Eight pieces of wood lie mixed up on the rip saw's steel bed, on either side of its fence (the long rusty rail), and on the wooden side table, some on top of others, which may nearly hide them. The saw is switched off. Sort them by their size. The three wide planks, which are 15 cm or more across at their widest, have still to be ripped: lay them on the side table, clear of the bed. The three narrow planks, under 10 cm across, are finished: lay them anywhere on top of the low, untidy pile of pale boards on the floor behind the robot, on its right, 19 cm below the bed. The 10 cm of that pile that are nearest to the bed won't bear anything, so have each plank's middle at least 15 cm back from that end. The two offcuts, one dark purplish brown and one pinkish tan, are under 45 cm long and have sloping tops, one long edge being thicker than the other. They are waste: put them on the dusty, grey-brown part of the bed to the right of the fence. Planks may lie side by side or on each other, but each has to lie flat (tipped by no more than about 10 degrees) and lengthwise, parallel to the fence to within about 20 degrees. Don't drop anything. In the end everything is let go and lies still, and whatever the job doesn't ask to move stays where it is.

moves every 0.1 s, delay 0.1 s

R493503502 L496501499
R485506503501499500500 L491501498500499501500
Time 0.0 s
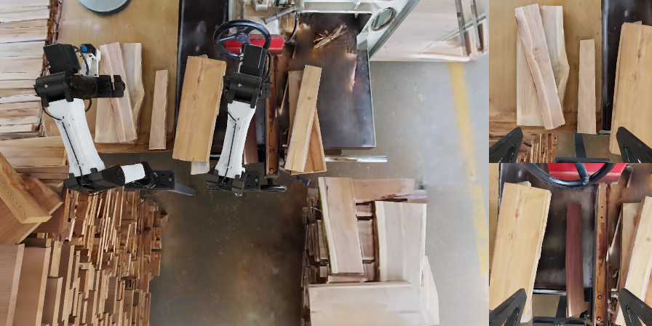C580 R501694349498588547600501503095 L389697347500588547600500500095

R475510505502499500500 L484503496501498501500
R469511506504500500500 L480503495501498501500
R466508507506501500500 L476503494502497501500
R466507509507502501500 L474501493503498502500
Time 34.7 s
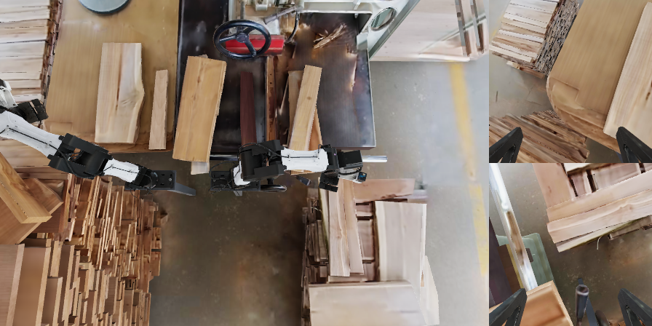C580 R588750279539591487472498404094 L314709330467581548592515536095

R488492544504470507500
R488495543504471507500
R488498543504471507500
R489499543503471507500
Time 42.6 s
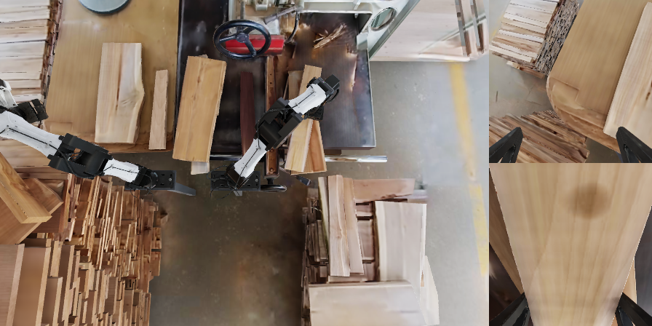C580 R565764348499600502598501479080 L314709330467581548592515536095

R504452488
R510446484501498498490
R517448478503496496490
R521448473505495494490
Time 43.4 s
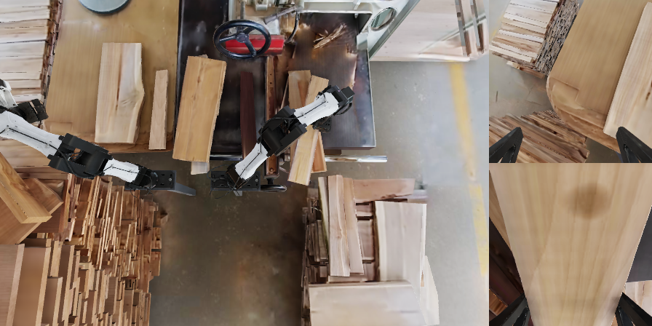C580 R569756332492600497597507475080 L314709330467581548592515536095

R520459462504490492490
R519463462504490492490
R520465461504489491490
R521466461504489490490
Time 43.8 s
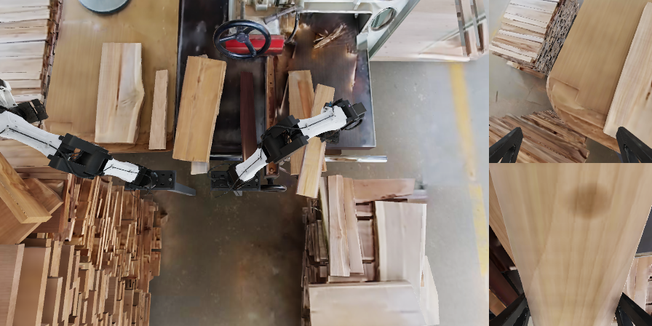C580 R575753319491600498597508478080 L314709330467581548592515536095

R523465462503489489490
R526465463503489488490
R527466463503489487490
R529466462503489486490
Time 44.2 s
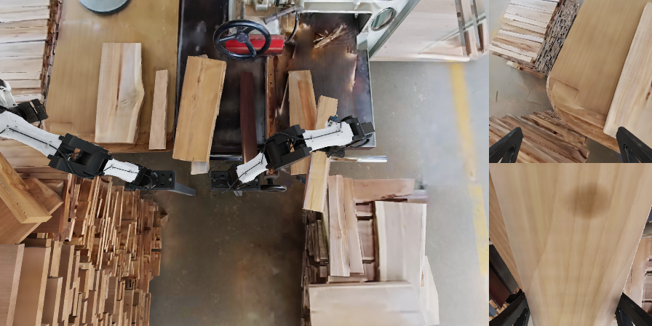C580 R579753304491600499598509482080 L314709330467581548592515536095

R530467462502490486490
R531467462502490486490
R532468462501489486490
R534469462501489486490
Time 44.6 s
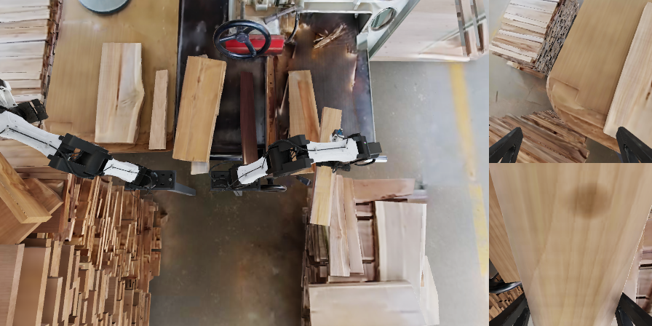C580 R583753293492600501598508484080 L314709330467581548592515536095

R535473462500490486490
R534478461500490487490
R532482460499491488490
R532482459499491488490
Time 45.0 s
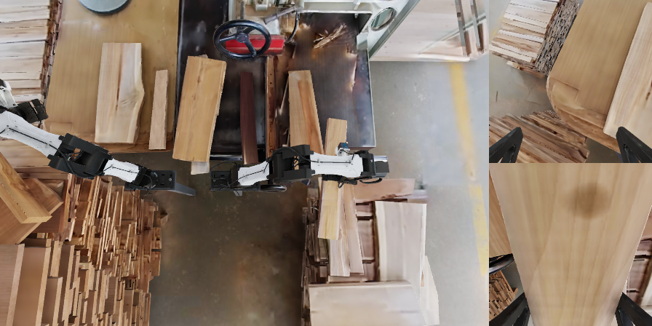C580 R588753280496600502599504487080 L314709330467581548592515536095

R533480459499491488490
R534479459499491487490
R534479459499491487490
R533480459499492487490
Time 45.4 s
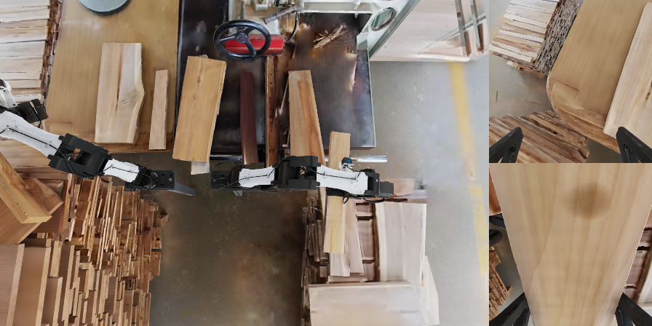C580 R594756265498600502599503489080 L314709330467581548592515536095

R533480459499492487490
R533479459499492487490
R533478459499492487490
R533477459498492487490
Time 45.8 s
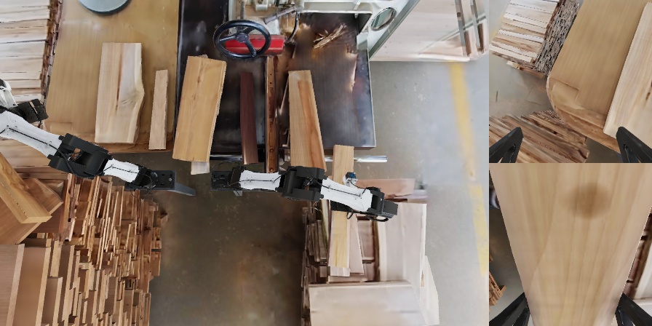C580 R598759253499600502599501490080 L314709330467581548592515536095

R531480461498492488490
R528482464498492489490
R524490471498492491490
R522496477498493492490
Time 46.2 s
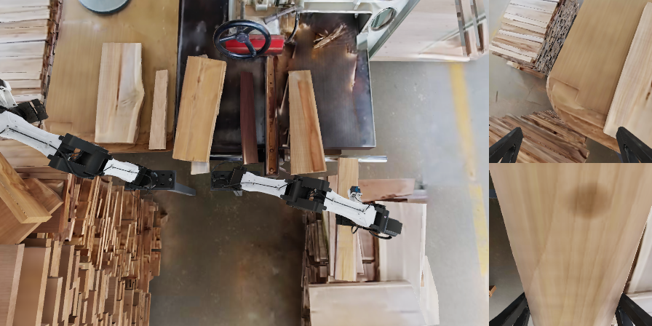C580 R604764240503600502600497492080 L314709330467581548592515536095

R521503484498493492490
R523508487498494492490
R525510488498494491490
R526512487497495490490
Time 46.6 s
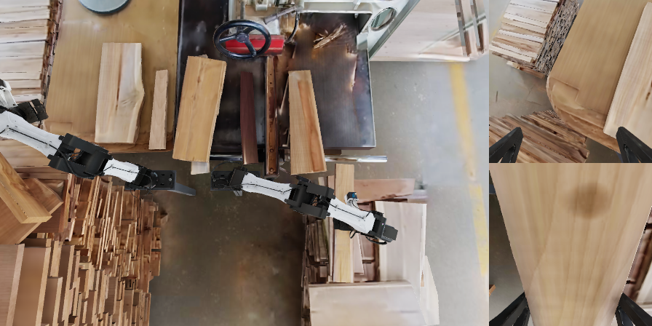C580 R604776237498600504600502494080 L314709330467581548592515536095

R527512485497496490490
R528512484497496490490
R527513484497496491490
R528513483496496491490
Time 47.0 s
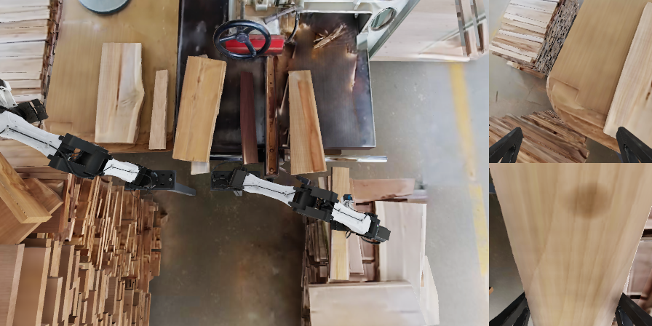C580 R605789236497600505600504494080 L314709330467581548592515536095

R530511484496496490490
R531508484496496490490
R530495485496496490490
R528492487496495491490
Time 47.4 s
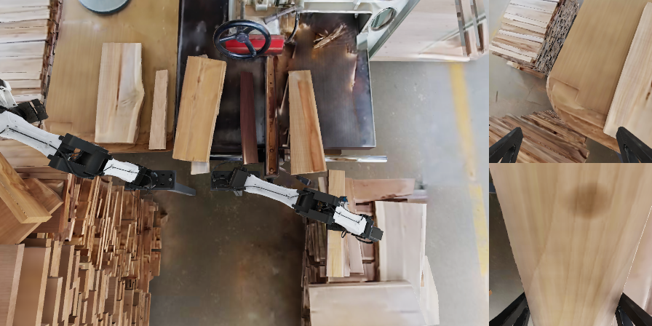C580 R605803235495600506600505495080 L314709330467581548592515536095

R526489488496495491490
R527490489496495492490
R525486490496495492490
R523487492497495492490
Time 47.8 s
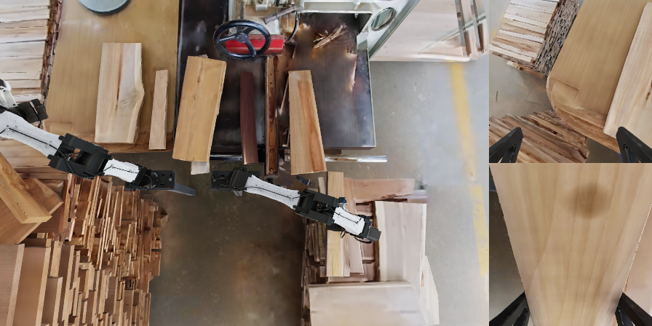C580 R608810233496600503600504495080 L314709330467581548592515536095

R518487495498495494490
R518488497498495494490
R518490497499495494490
R517493496498495494490
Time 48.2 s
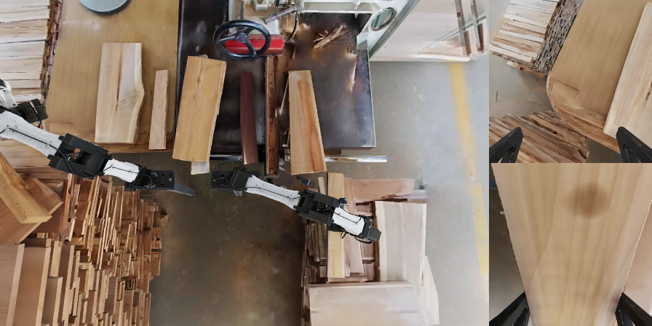C580 R608810233496600503600504495080 L314709330467581548592515536095

R517496496498495494490
R517499496498495494490
R517500496498495494490
R517500496498496494490
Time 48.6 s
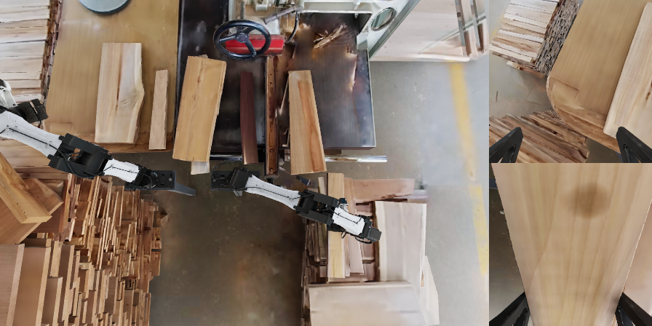C580 R608810233496600503600505495080 L314709330467581548592515536095

R516500496498496494490
R516500496498496494490
R516500496498496494490
R516500496498496494490
R516500496498496494490
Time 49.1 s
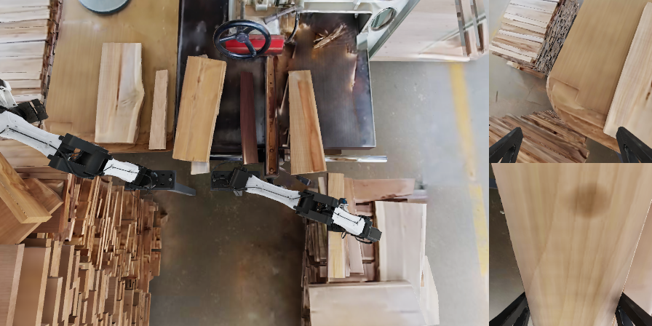C580 R608810233495600503600505495080 L314709330467581548592515536095

R516500496498496494490
R516500496498496494490
R516500496498496494515
R516500496498496494515
R516500496498496494514
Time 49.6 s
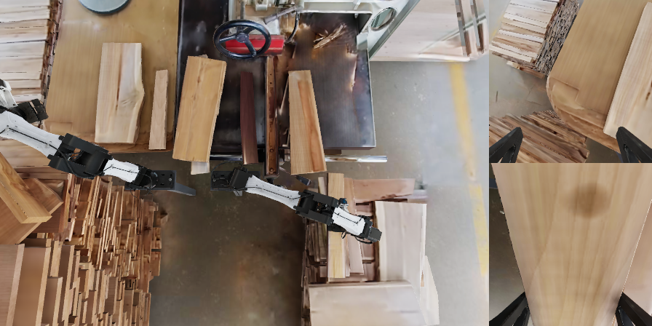C580 R609811233496600503600504495087 L314709330467581548592515536095

R512495498499496495500
R509492499499497497500
R509492499499497497500
R509492498499498497500
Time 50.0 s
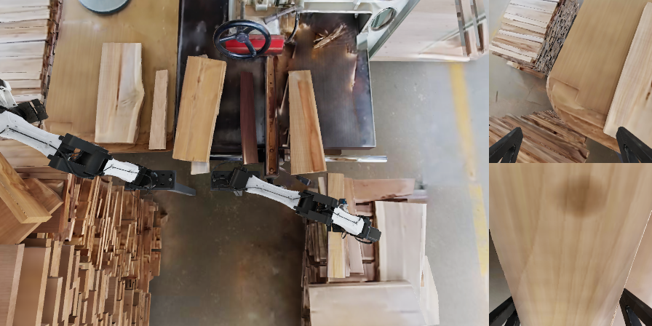C580 R610812232498600502600502498094 L314709330467581548592515536095

R507493499499499497500
R505495500
R503496500
R502496500
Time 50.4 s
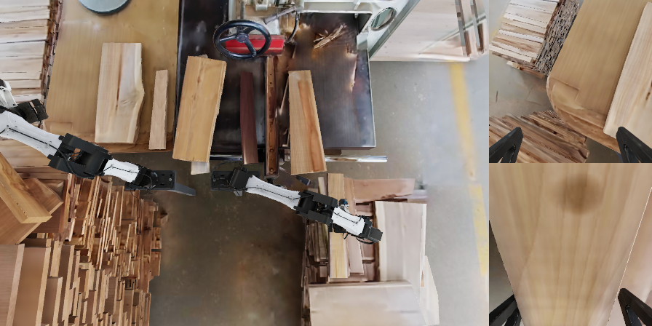C580 R611812232499600502600501499094 L314709330467581548592515536095

R502496501
R502496501
R501496501
R501496501
R501496501
R502494499
R502494499
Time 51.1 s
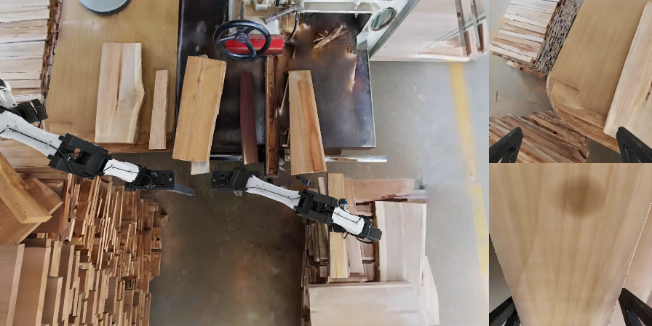C580 R611812232500600501600501500094 L314709330467581548592515536095

R502494499
R502494499
R502494499
R502495499
R501496500
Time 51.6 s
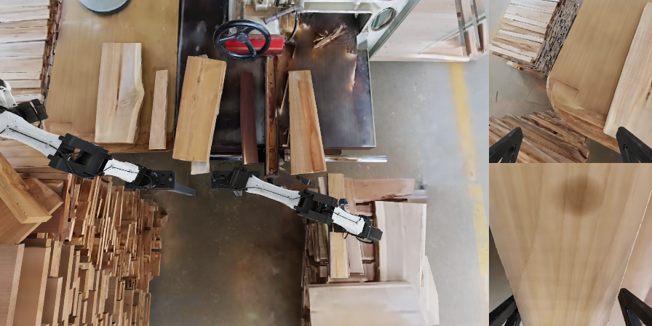C580 R612811232500600501600500500094 L314709330467581548592515536095

hold
hold
hold
hold
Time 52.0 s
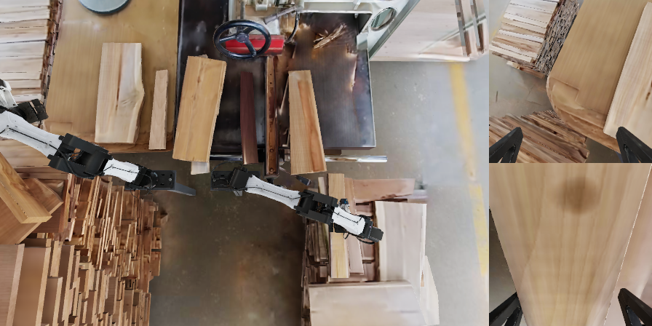C580 R612811232501600501600499500094 L314709330467581548592515536095

hold
R498497500
R496493500
R494483501
R493477501
R490471502501502502500
R487470504502503503500
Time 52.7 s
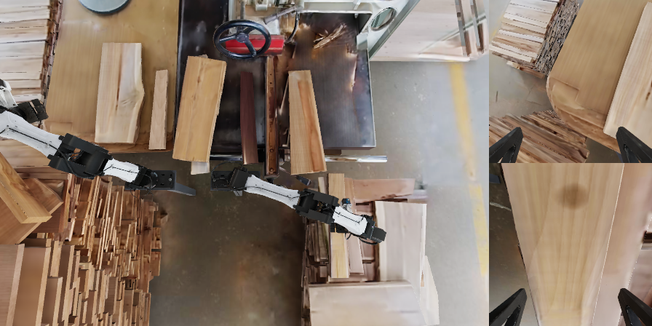C580 R613803232504600500600496500094 L314709330467581548592515536095

R479471508503506505500
R473472510504509507500
R469474512505512508500
R469474513506513509500
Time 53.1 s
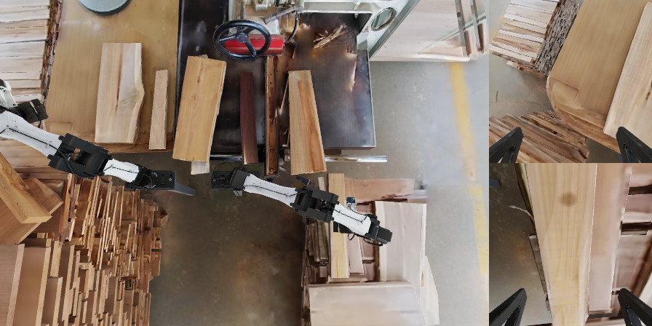C580 R611789233506600501600494495094 L314709330467581548592515536095

R466480516508515511500
R464484519510516512500
R459491524514517515494
R457494528517518517494
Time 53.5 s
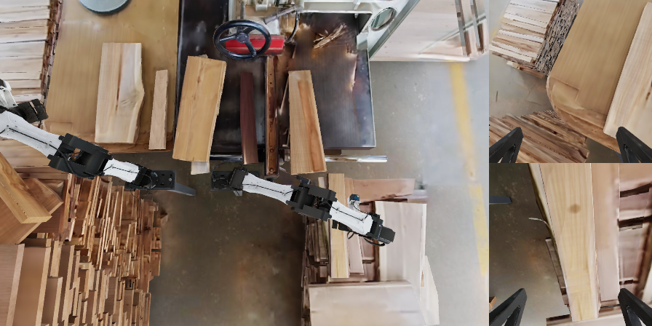C580 R606778237504600506598497482093 L314709330467581548592515536095

R456496530519518517493
R455496531521519518500
R456494531521519518494
R459492529520520518495
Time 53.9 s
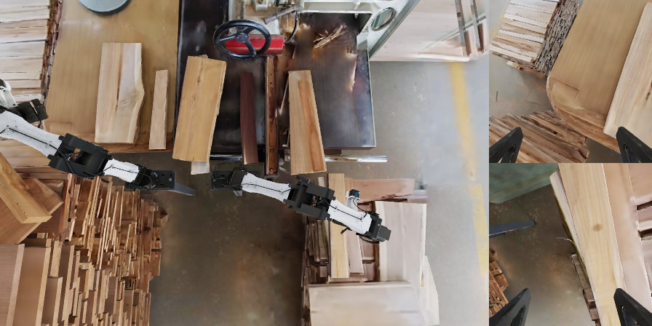C580 R597774246495597525593513467084 L314709330467581548592515536095

R460491528519520519494
R461490528519520520500
R462490528519520520494
R462490528520520520500
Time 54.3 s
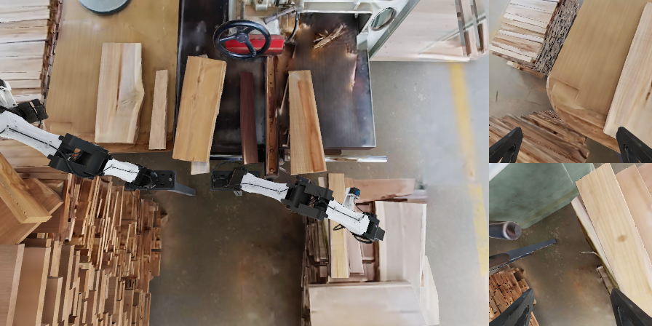C580 R591770253491592539586527456078 L314709330467581548592515536095

R464490527519520520494
R467489526518520520500
R470490525517519520495
R471490524517519521500
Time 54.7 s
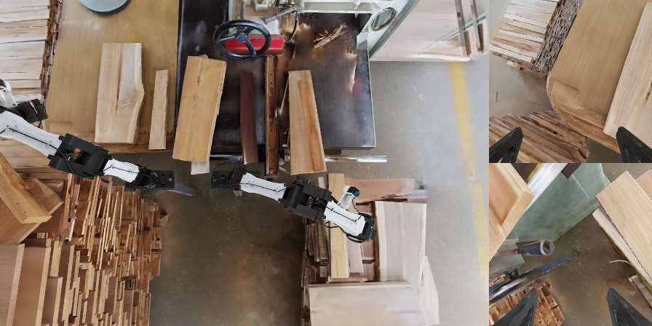C580 R584767260488583554573544448071 L314709330467581548592515536095

R472490523517519521495
R473490523517519521500
R474490522517518521495
R476490521517518520500
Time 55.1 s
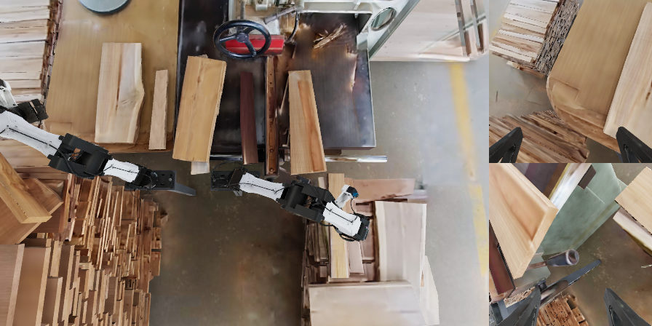C580 R579764266487574566558560444065 L314709330467581548592515536095

R478491519516518520495
R480493518515517521500
R482493517515517521495
R483494516515516521500
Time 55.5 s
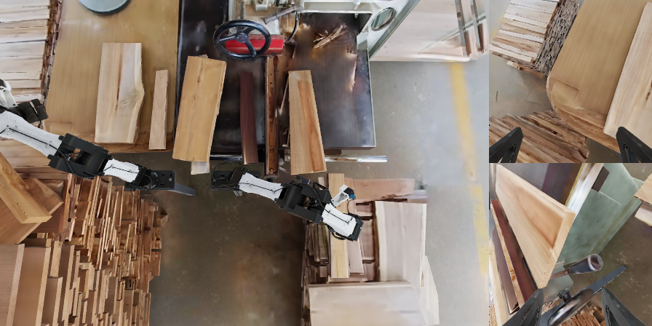C580 R574763271489563577539574445059 L314709330467581548592515536095

R483495516515516522500
R484495515515516521500
R485497516516516520500
R485500517517515519500
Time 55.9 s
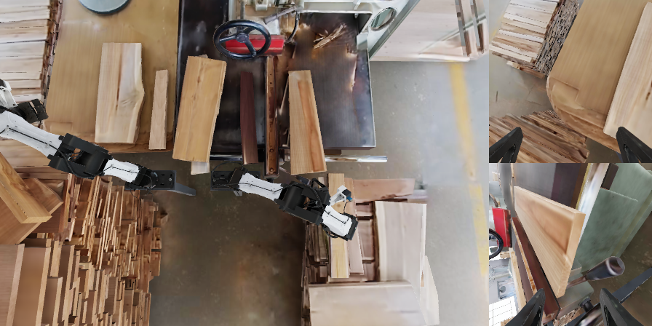C580 R572762275492554584524583449057 L314709330467581548592515536095

R488502516515513515495
R490505515513510512495
R492507512511508510500
R494508510510507508500
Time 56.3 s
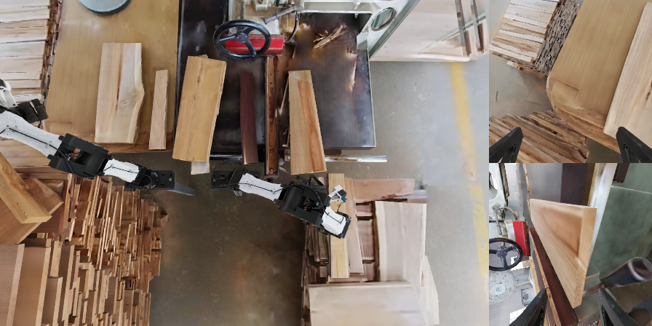C580 R569762279496544590511590457053 L314709330467581548592515536095

R494510509509506508500
R493512509509505508500
R493513509508504508500
R492514508508503508500
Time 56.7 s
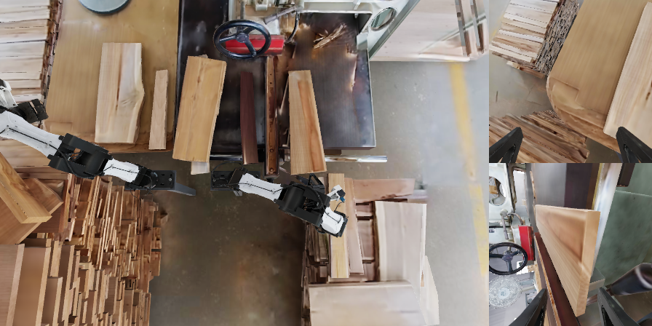C580 R570762281501539592510592461052 L314709330467581548592515536095

R492513507507502509500
R491513506506502509500
R491513506506501509500
R490512505506501509500
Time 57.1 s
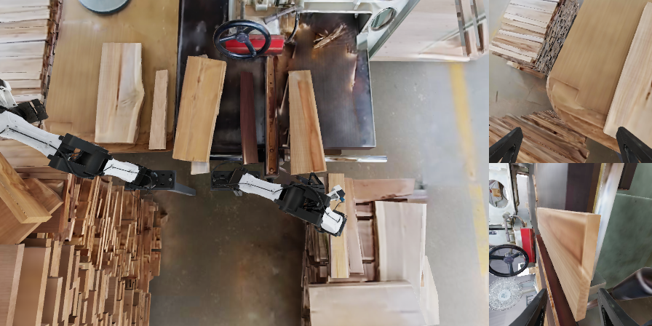C580 R570763281502538592510592462052 L314709330467581548592515536095

R490512505506501509500
R490512505505501509500
R490510504505501509500
R493505503503500506500
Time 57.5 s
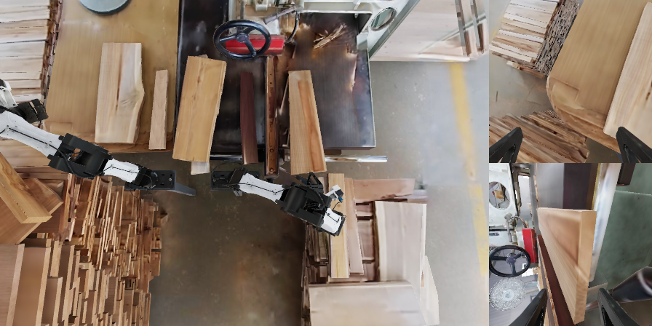C580 R569765282502536593506593464052 L314709330467581548592515536095

R497501501502500503500
R498498500
R499498500
hold
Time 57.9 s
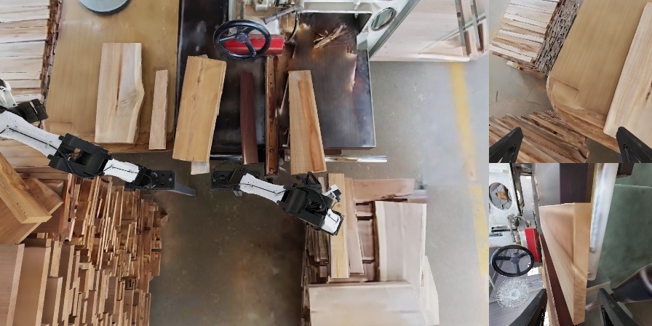C580 R567766283501534594503594466052 L314709330467581548592515536095

hold
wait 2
R499504503501501500500
R498506506503501500500
R498508511504501500500
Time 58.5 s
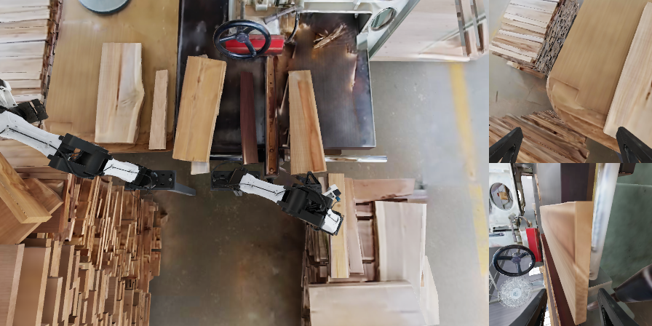C580 R567766284501532595502595468052 L314709330467581548592515536095

R498508515504501500500
R499507519503500499500
R500505521502500497500
R501506521502501497500
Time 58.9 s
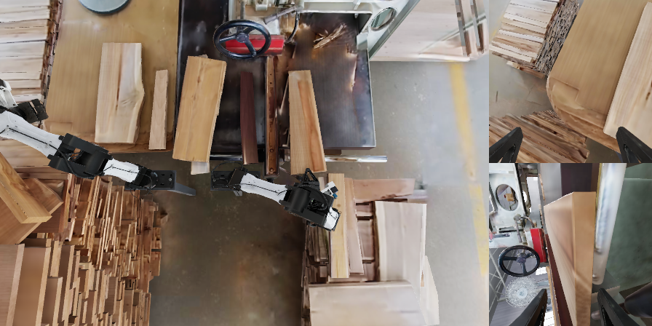C580 R566767288500528596499596472052 L314709330467581548592515536095

R502505520
R504504519501501498500
R505503519501501497500
R505502519501501497500
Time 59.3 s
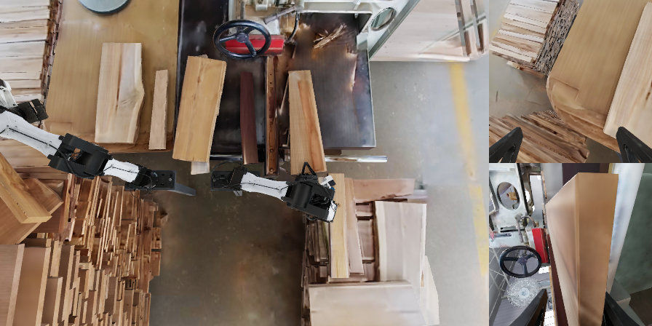C580 R565769296500525597499597475052 L314709330467581548592515536095

R503502519501502497500
R504501512501502497500
R506499506500502496500
R509492501500502495500
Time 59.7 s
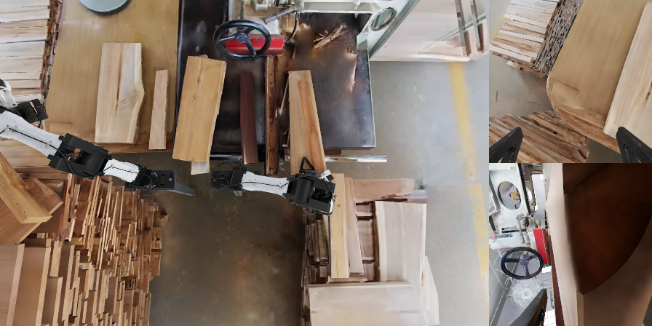C580 R564770300499522597498597478052 L314709330467581548592515536095

R507487500500501496500
R506481500501500496500
R505477500501500496500
R506473500501500495491
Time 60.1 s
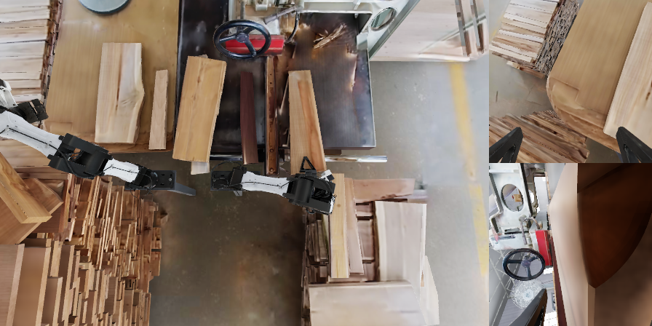C580 R564769301500521598497598479052 L314709330467581548592515536095

R506471500501500495491
R506469500502500496480
R506465500503501497484
R506463501503501498476
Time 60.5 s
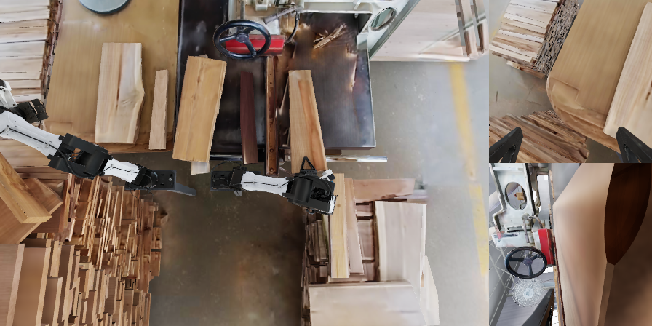C580 R564766301500519598499598481034 L314709330467581548592515536095

R506462501503501498484
R506461501504502498477
R507465501502501497479
R507471502500501496482
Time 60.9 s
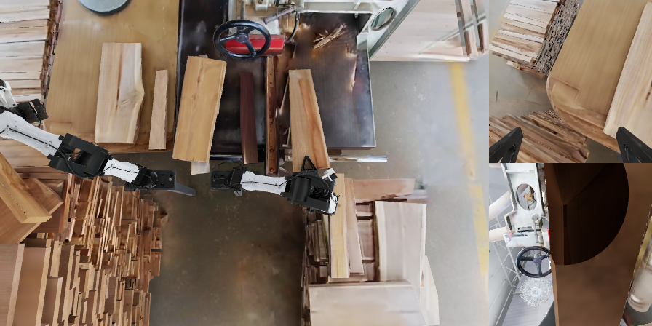C580 R564759301501515599498599485018 L314709330467581548592515536095

R507472504499501496483
R506467508499502497483
R506464511500503498490
R506462514500504499490
